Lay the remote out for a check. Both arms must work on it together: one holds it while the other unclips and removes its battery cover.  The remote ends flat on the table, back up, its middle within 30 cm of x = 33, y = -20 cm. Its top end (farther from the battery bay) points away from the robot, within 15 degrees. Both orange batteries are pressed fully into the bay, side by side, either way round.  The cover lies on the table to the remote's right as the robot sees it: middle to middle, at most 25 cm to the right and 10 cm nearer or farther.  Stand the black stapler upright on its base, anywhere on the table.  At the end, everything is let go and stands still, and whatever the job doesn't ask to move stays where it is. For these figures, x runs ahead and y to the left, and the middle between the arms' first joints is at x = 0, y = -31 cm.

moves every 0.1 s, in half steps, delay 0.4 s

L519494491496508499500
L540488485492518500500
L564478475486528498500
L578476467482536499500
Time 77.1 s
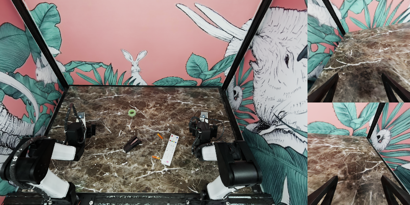C551 R573697376533537587594481473093 L401700374473542587595524518093

L568490468479532500500
L568498466475534501500
L573498465472536502500
L567490472477532502500
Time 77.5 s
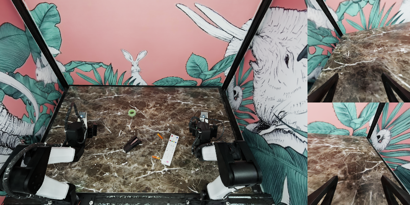C551 R573697376533537587594481473093 L408695372482544588597523508093

L573482471479534500500
L576488468477536502500
L570490468479532500500
L574490467481534501500
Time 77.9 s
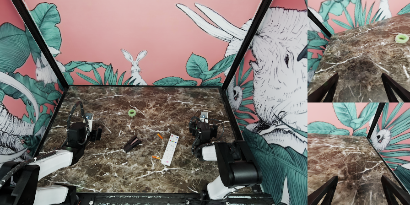C551 R573697376533537587594481473093 L419694367497553585597523489093

L575490464479534500500
L572490467481532501500
L577488466484534499490
L577492464484534499490
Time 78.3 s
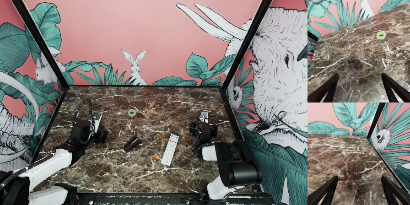C551 R573697376533537587594481473093 L430692362510561579594521472093

L577494466484532499494
L578496467484532497492
L581504465482532499492
L580508463482532499500
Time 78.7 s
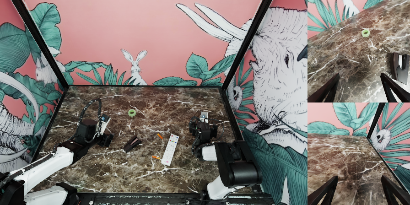C551 R573697376533537587594481473093 L442692357523568570587517454083

L583508466480532498492
L577508472482528499493
L566506480484524497500
L553512489485518500500
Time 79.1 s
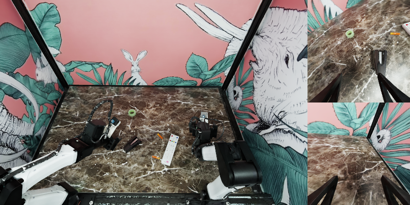C551 R573697376533537587594481473093 L455693352534573559578513439076

L543514496487512500500
L539516503487510502500
L529508502491508502500
L521506506494504500500
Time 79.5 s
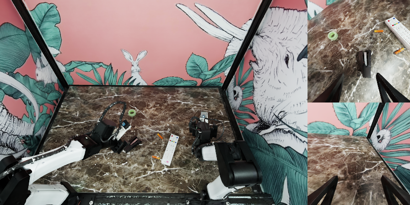C551 R573697376533537587594481473093 L465695348541578548569508428069

L517504507494502500500
L516508509494502500500
L516508509494502500500
L516508509494502500500
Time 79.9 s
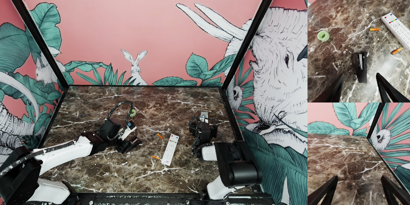C551 R573697376533537587594481473093 L469698349541581543567506426069

L518506509494502500500
L514502508
L512500503
L508498500
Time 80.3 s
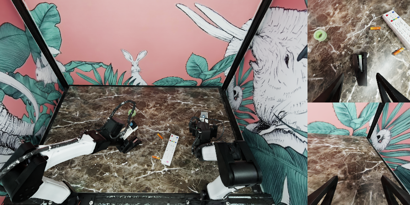C551 R573697376533537587594481473093 L470701350539583540566505425069

L508496500
L508496500
L508496500
L506498500
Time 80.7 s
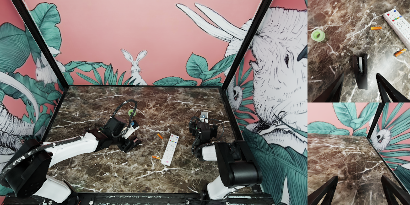C551 R573697376533537587594481473093 L471701351539583539566504425069

L504500499
hold
hold
hold
hold
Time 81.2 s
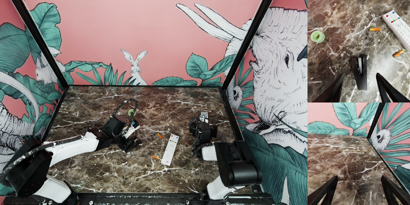C551 R573697376533537587594481473093 L472701351540583539566503425069

L499508502498500501500
L499516502497500503500
L498528501492500506500
L496538501491500508500
L496538501491500510500
L496534501491502508500
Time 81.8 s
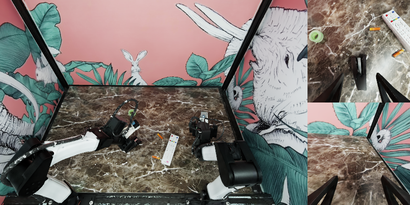C551 R573697376533537587594481473093 L472702351539584537566503425069

L496526501494500507500
L496516501
L496514499497502503500
L494516500497502503500
